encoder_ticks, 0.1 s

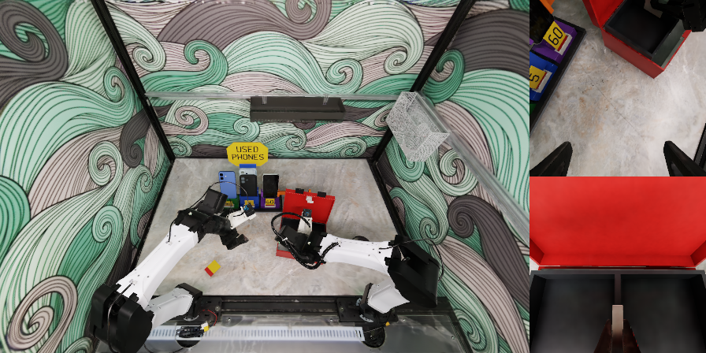R joints 59 91 50 -31 43 62, 257 -98 91, 71 -16 -69, -18 -98 3, 8. L joints -23 66 53 -49 23 36, 224 140 168, 25 -52 -82, -90 -44 0, 83. Camera -120 60 894, 64 0 -77, 0 -100 1
2723,3081,2616,1690,2537,2751,8,1791,2799,2650,1485,2304,2455,83

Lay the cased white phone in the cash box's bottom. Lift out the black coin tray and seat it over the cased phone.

2721,3075,2602,1717,2533,2750,0,1791,2799,2650,1485,2304,2455,82
